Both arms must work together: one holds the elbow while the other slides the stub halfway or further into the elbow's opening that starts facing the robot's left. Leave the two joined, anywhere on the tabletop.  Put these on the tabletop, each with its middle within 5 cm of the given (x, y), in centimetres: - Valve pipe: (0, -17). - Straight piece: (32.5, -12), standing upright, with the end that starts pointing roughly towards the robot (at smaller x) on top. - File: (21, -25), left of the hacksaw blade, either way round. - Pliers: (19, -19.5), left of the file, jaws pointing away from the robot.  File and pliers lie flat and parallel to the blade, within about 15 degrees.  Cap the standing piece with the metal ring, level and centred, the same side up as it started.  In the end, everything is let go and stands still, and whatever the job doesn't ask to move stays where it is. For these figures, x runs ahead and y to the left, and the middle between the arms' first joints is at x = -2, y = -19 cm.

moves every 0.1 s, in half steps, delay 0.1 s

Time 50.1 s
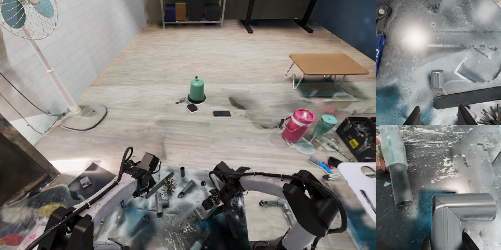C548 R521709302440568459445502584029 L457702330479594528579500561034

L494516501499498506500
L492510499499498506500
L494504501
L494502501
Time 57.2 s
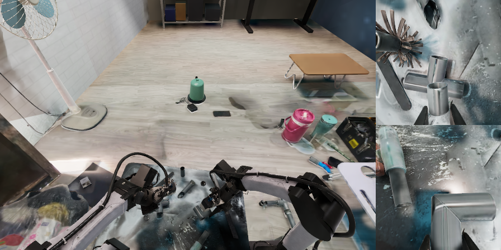C548 R520706303439569461447501585029 L469699304525595521533512406019

L547500491509562489490
L549498492509562489490
L549498492512562487490
L553496496512560485490
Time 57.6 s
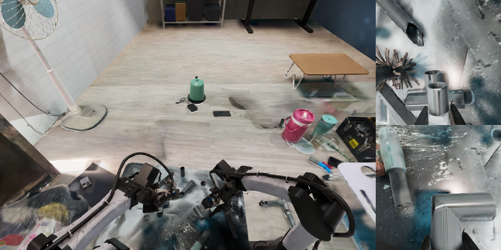C548 R520706303439569461447501585029 L471701306532593517506516402019

L555494498514560485490
L557496499514560485490
L558492501516560484490
L560490503516558482490
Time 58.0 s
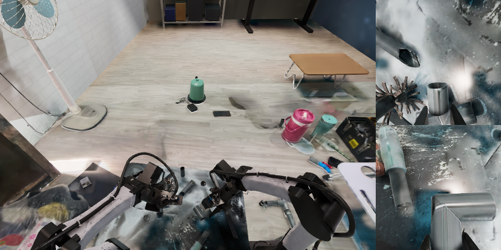C548 R520706303439569461447500585029 L475704308538591514480522405019

L562488505518558482490
L565486510518558480490
L569484512520558480490
L575482517523558478490
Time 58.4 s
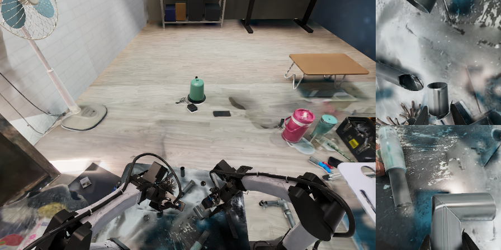C548 R520706303439569461447500585029 L480707311545589509457530415019

L577482517523558478490
L577482517523556478490
L573482517521550478490
L563478513516542480490
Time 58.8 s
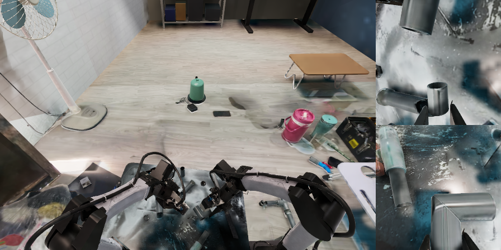C548 R520706303439569461447500585029 L489710316551586505437541434019

L558476503512534481490
L555476496510530483490
L551474494508524483490
L547476495506520485490
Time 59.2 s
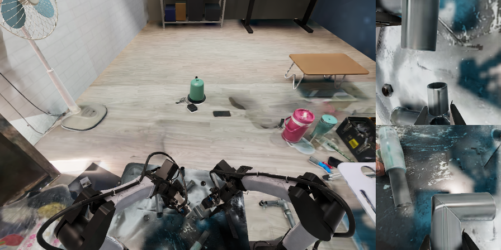C548 R520706303439569461447500585029 L494711317554584502430546445019

L543474497504518484490
L541474495502516486490
L541472493502514486490
L539472490501512488490
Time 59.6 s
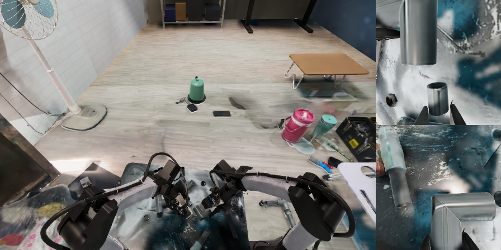C548 R520706303439569461447500585029 L496711317555583500428547449019

L535474494501510488490
L530474500501508488490
L528474503501506488490
L528474503499506488490
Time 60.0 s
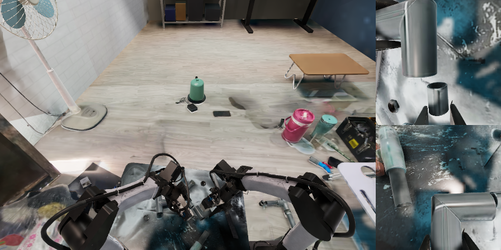C548 R520706303439569461447500585029 L497711316555583499427548451019

L528474503499506488490
L528474503499506488490
L522478499499504490490
L514486498499502494490
L506492499
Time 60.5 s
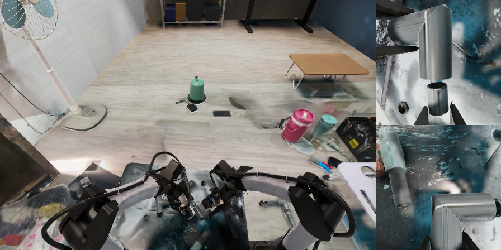C548 R520706303439569461447500585029 L500709316559581498428551453019

L504494500
hold
hold
hold
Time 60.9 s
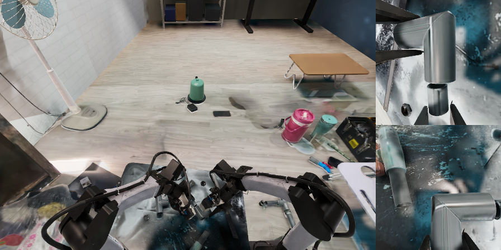C548 R520706303439569461447500585029 L501708316560580497428552453019

hold
R502500502
R505500505498504500490 L502500500502500500490
R505500507
R505500507
R505500505
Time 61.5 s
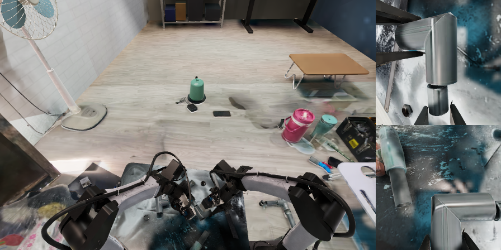C548 R520706303439569461447501585029 L502708316560580497428552454019

R505500505
R504500504
R504500504
R504500504
R504500504
R504502504
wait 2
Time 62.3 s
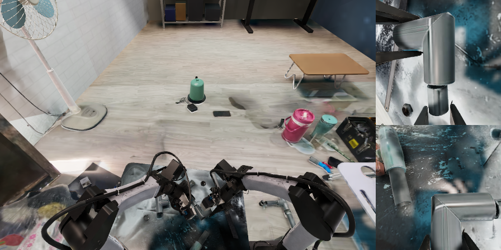C548 R521706304438568461447501585029 L502708316560580498428552454019

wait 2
R504502498 L500498498
R506502499498502498490 L502498498
R506502499 L502498496500502498490
R504502496 L505498495
R504502496 L508498487500506498490
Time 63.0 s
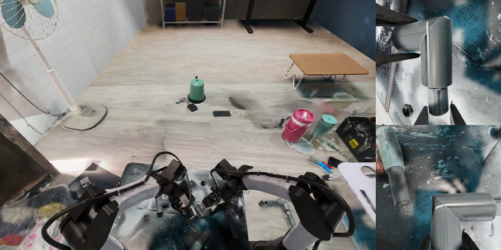C548 R521706304438568462448501586029 L502708316560580498428552454019

R504502496 L510500481498508500490
R504502496 L508500485498506500490
R502502496 L508500485
R502502496 L508500485498506500490
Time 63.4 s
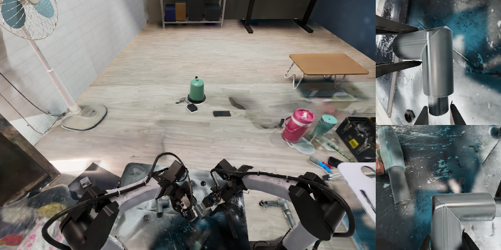C548 R521706304438568461448501586029 L504708314560580496427552457019

R502502498 L508500481498506500490
R502502496 L506500487
R502502498 L506500487498504500490
R502502498 L506500487498504500490
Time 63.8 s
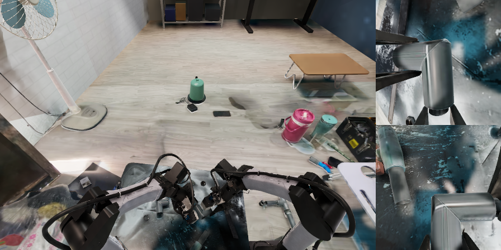C548 R521706304438568461448501586029 L505708313560580495426552458019

R502504498 L503500488
R502504498 L501500492
L501500492
L501500494
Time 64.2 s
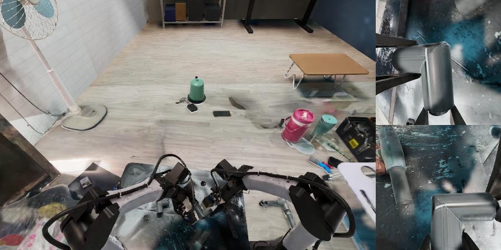C548 R521706304438568461448502586029 L506708312559580494425552459019

L501500494
L501500494
L500500496
L498500496
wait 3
L498500498500500500515
L498500498500500500515
L491500509498496500511
